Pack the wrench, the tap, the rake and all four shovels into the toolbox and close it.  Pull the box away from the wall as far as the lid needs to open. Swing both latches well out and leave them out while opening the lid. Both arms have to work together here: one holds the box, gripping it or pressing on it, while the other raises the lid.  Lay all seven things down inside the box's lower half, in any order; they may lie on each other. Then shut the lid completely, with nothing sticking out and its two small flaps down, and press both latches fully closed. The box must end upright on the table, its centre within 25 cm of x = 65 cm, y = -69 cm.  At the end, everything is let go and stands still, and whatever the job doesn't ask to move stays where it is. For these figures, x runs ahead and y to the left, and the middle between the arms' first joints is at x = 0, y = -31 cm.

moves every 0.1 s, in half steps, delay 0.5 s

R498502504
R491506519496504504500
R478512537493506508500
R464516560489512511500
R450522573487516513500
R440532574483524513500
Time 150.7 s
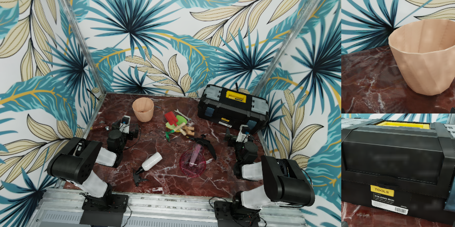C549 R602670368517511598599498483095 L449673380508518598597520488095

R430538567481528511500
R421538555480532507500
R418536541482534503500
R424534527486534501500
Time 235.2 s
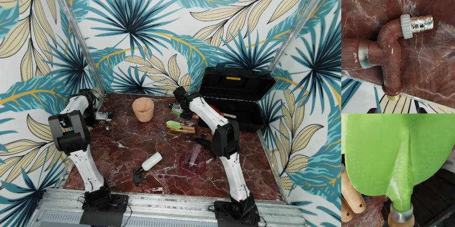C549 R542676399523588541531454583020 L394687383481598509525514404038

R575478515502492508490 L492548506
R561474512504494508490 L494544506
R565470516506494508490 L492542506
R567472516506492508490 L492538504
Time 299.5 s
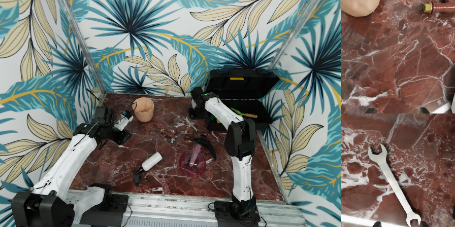C549 R547681395496595530599500513036 L455661352531583546583499445041

R498528504494484498500
R497554508490468497500
R493574510488456497500
R491588513486450499500
R493562508488462501500
R495532508494476502500
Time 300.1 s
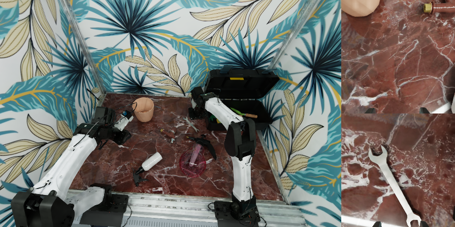C549 R547681395496595530599499515036 L455661352531583546583499445041

R493532508498488504500
R492550506498494506500
R494562504496496504500
R498572496494498504500
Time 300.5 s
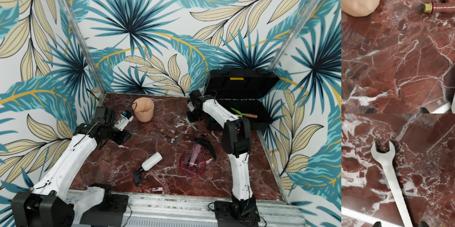C549 R546693396494597522594497534036 L455661352531583546583499445041

R500572494492498502500
R500564492494498504500
R498548496494498504500
R498536494494498504500
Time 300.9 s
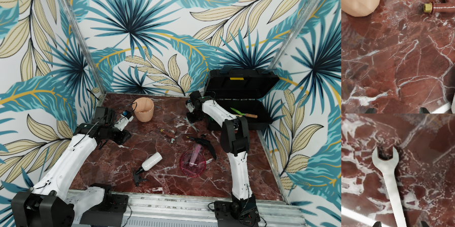C549 R545695398493597525592497538036 L455661352531583546583499445041

R500530496494500504500
R500530494494500502500
R501530490492500502464
R501532488490500503464
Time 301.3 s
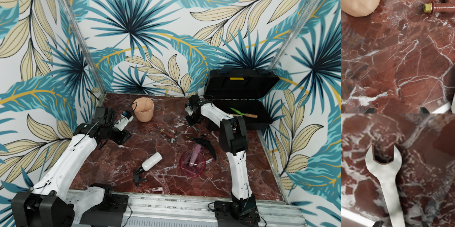C549 R545702397493597524592497539036 L455661352531583546583499445041

R503530488490500501485
R505528488492500499488
R505528488492500499488
R505528488492500499488
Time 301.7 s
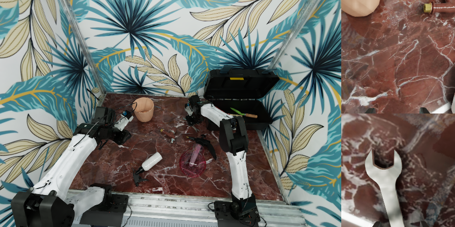C549 R544702398491596525592498539016 L455661352531583546583499445041

R505498486492500499490
R503466484492500499490
R501434484492500499490
R501402484494500498490
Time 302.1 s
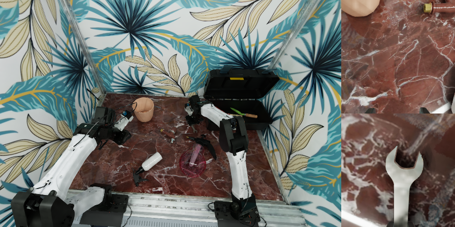C549 R544702399490596525592499540013 L455661352531583546583499445041

R499362490
R500334494
R505320492510504505490
R515322483516510507490
R524344472521514509490
R529336478529518512490
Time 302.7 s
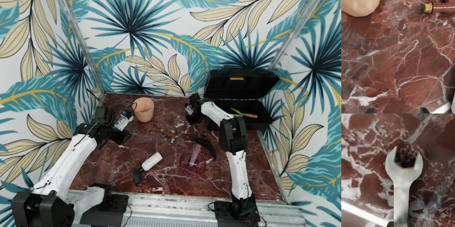C549 R545695397492598520592500540013 L455661352531583546583499445041

R521352491531514510490
R512380499529510508490
R504418500520506505490
R502438502516504503490
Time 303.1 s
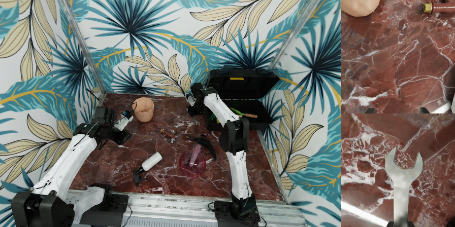C549 R546679397491597522593500538013 L455661352531583546583499445041

R502438502516504503490
R502436502516504503490
R502438502516504503490
R500444502514502503490
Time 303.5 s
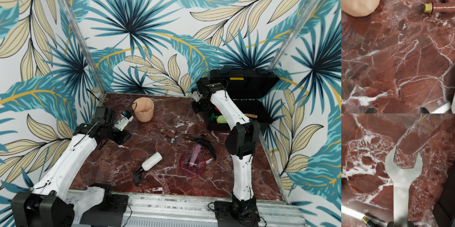C549 R548667396489595529594500533013 L455661352531583546583499445041

R502460504512502503490
R500484506506500502490
R500500506
R498508504
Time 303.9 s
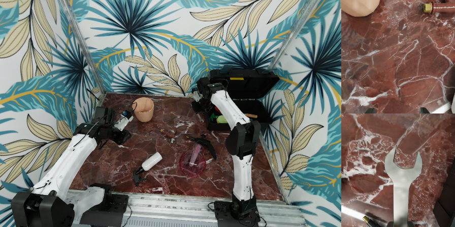C549 R548665396489594531595501532013 L455661352531583546583499445041

R498508504
R498508504
R498508504
R498508504
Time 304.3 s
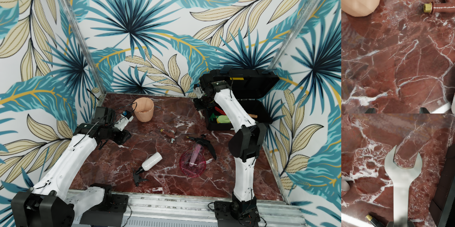C549 R549659396488592536595500531013 L455661352531583546583499445041

R498508502
R498508502
R500510502
R500510502
R530508502500504500490
R558504504502508500490
R576502503502512500490
R590486500504514502490
R586466499510512503490
R584458497514510503490
R562460494512506503490
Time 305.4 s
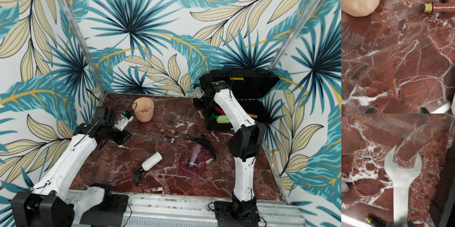C549 R551661397489593536595500530013 L455661352531583546583499445041

R560466496512506503490
R564472498510508503490
R574476495508510503490
R560474496508508503490
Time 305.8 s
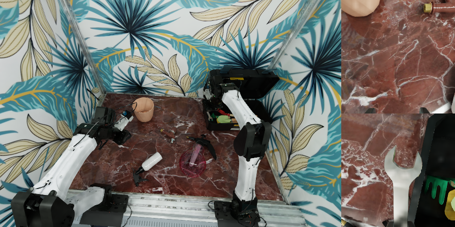C549 R567663399494593537598499520013 L455661352531583546583499445041

R564472496510508503490
R564472496510508503490
R572472496512510505490
R556470497512506503490
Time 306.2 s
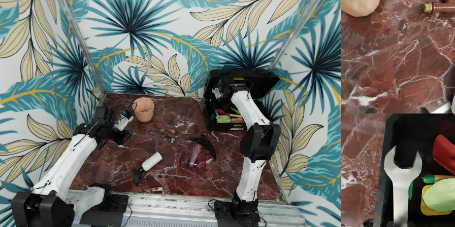C549 R579662400497592540599498513013 L455661352531583546583499445041

R562472496512508503490
R562470500512508503490
R570472502512510503490
R554472501510508503490
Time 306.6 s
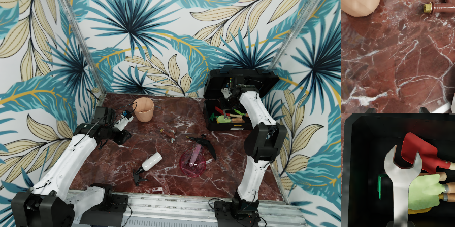C549 R591662401500591542600498506013 L455661352531583546583499445041

R560474504512510501490
R563474508512510501490
R573478511512510503490
R559484512510508503490
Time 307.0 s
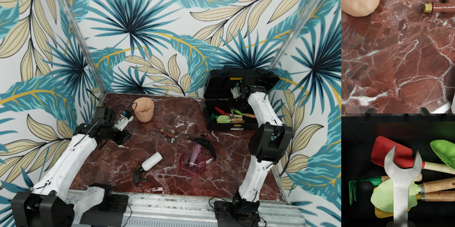C549 R604662402503589545600498498013 L455661352531583546583499445041

R565494512508510503490
R565502512506510504490
R573500513508510503490
R557498512508508503490
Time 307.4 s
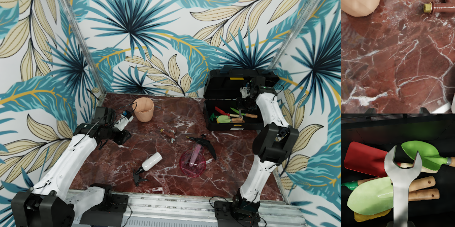C549 R615659402507588548599497490013 L455661352531583546583499445041

R561504514508508501490
R562510522508508501490
R564514526508508503490
R546538533502506504490
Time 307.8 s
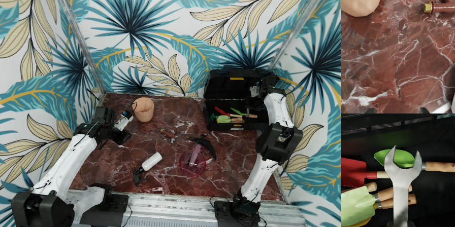C549 R628659403511586550598498482013 L455661352531583546583499445041

R528556536
R508552532
R498564524494498504490
R495566522492498504490
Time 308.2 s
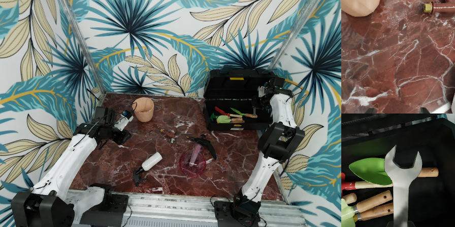C549 R639661406515585551597498475013 L455661352531583546583499445041

R493552518494498504490
R491564513492498504490
R488564507490498505490
R488560505490498505490
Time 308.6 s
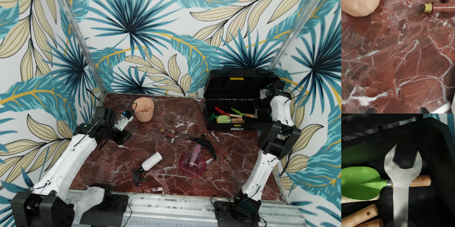C549 R645671409515586548596498473013 L455661352531583546583499445041

R488562503490498505490
R488554501492498502490
R488542503494498502490
R488534501
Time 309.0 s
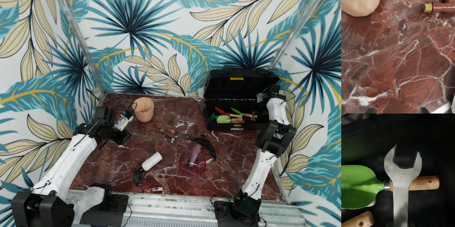C549 R646680411514588545596499473013 L455661352531583546583499445041

R488536501494498502490
R486538499494498502490
R486538497494498502490
R486536497
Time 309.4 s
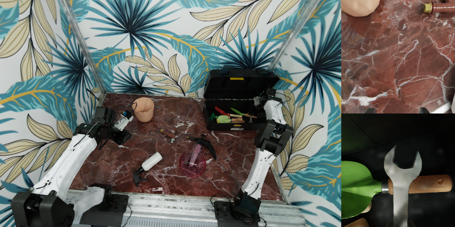C549 R645688411512590541596500473013 L455661352531583546583499445041

R486536497
R486534499
R486528499
R486522499
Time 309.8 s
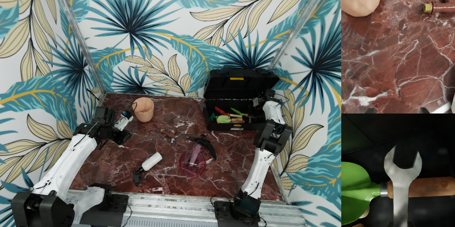C549 R646691411512591541596500473013 L455661352531583546583499445041

R486520497494498502521
R486522495494498502521
R486520495494500502517
R488518495
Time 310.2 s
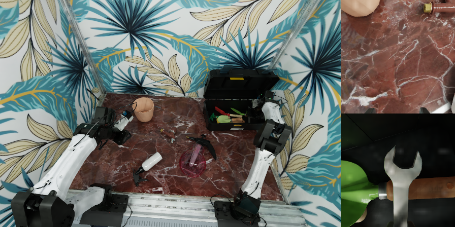C549 R645693411512591540596500473013 L455661352531583546583499445041

R490516495
R496514494
R500508494
R502504496
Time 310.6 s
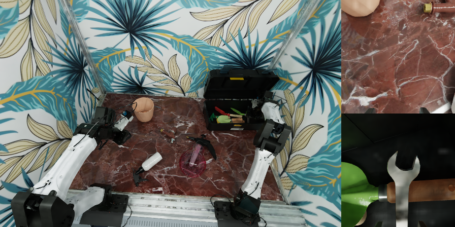C549 R645694411512591540596500473032 L455661352531583546583499445041

hold
hold
R501460492502500500500
R501422488506500498500
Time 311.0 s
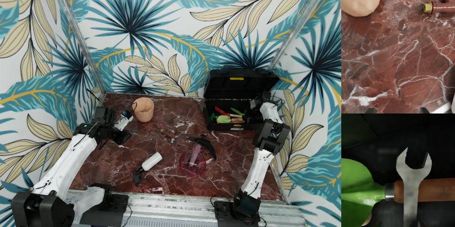C549 R644696411511591539597500474032 L455661352531583546583499445041

R499378478510498497500
R496332472516496495500
R497340482518494495500
R484332473520488493500
R470342462518484495500
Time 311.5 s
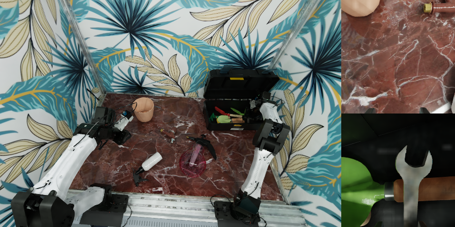C549 R643696410510592537596500473032 L455661352531583546583499445041

R445374455512478495506
R423398459508476496506
R412422467506474496500
R427446483506478498500
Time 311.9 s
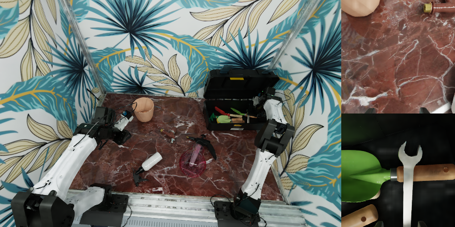C549 R642680408512590542597499474032 L455661352531583546583499445041

R425458485504478496500
R425460483504480496500
R415456481506478494500
R433446490510482493500
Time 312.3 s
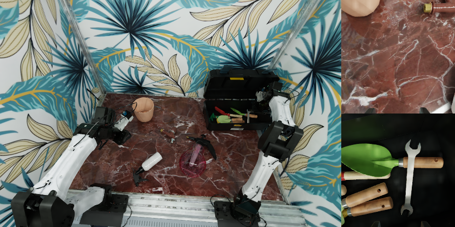C549 R635667401510589544598497482038 L455661352531583546583499445041

R433444492511482491500
R435446490509482489500
R425454483507480490500
R437454490507482492500
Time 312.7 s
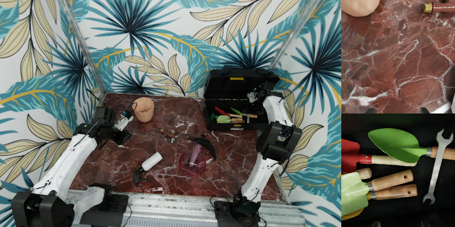C549 R622669398506591540600498492038 L455661352531583546583499445041

R435452488507482492500
R435454486507484492500
R423456479505482492500
R437456482508484494500
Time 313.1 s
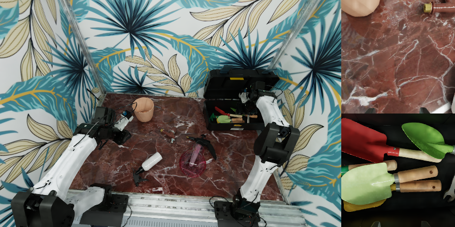C549 R610667396504592540600495501038 L455661352531583546583499445041

R437456482506484494500
R438460478506484494500
R426462475504482494500
R436462476504486496500
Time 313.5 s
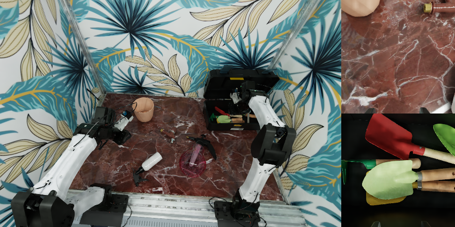C549 R598667395503592539599492510038 L455661352531583546583499445041

R436460478504486496500
R438460476504486496500
R426460473502484494500
R440460478504488496500
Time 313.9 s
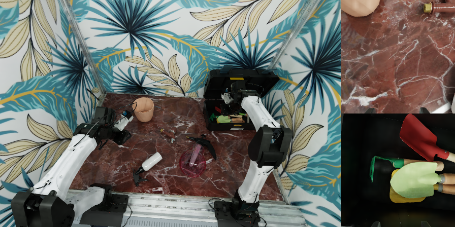C549 R587666393501592538598490520038 L455661352531583546583499445041

R438458478504486496500
R439458480506486496500
R427458481506484496500
R439460484506486498500
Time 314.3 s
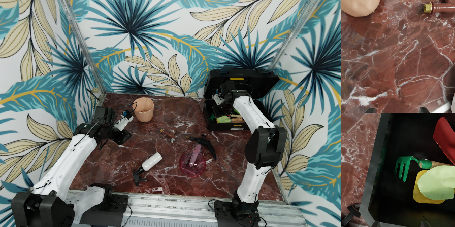C549 R575666391500593536595489529038 L455661352531583546583499445041

R441462484504486498500
R441470484502484496500
R429476482500482494500
R439484484500484494500
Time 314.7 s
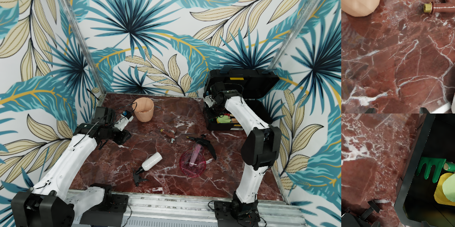C549 R564666388499594534592487538038 L455661352531583546583499445041

R439492482498484494500
R441492480496482494500
R427488481498480494500
R441488482498482494500
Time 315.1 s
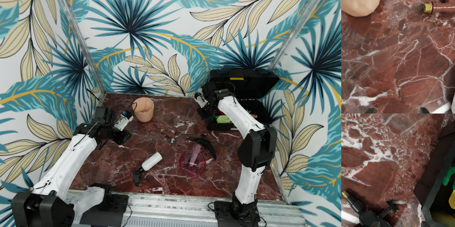C549 R552663385497594535587485546038 L455661352531583546583499445041

R441490480498482494500
R441490480498480492500
R427490479498476492500
R443490480498480494500
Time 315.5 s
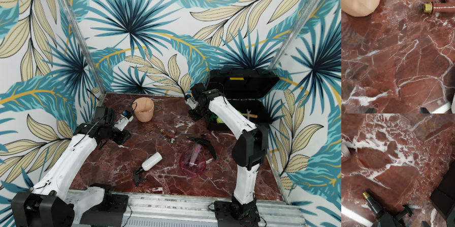C549 R541664383496594533582484555038 L455661352531583546583499445041

R444498477496480492500
R446506477496480492500
R433510478496476492500
R446508477496478492500
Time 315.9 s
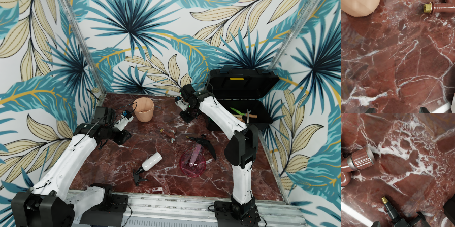C549 R529665381495595531576483563038 L455661352531583546583499445041

R457522481496480492500
R469534484496482492500
R469540488496484492500
R467542490496484492500
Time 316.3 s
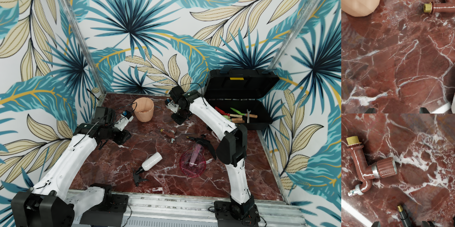C549 R518668378495596528568483571038 L455661352531583546583499445041

R470538494496486494500
R476526500500488498500
R480510503502490500500
R482502503504490502500
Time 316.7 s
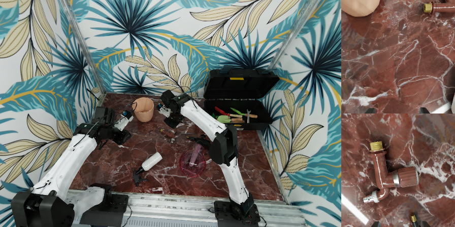C549 R512673375496597525562483577038 L455661352531583546583499445041

R484506499502490500500
R484510499500492500500
R488514497500492500500
R488514497500492498500
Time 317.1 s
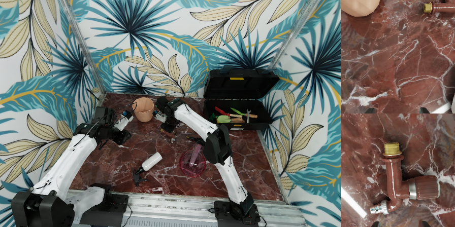C549 R508681374498598521557484580038 L455661352531583546583499445041

R488508497500492500500
R490502499500494500500
R492500499
R494496498
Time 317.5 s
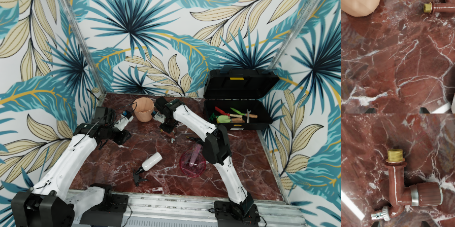C549 R507683374498598521555484582038 L455661352531583546583499445041

R494492500
R494490500
R494490498
R494492498
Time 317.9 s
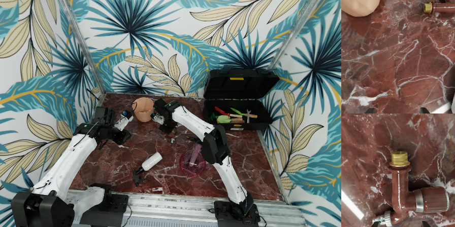C549 R506686374498598520554484582038 L455661352531583546583499445041

R496492498
R496494500
R498494500
hold
hold
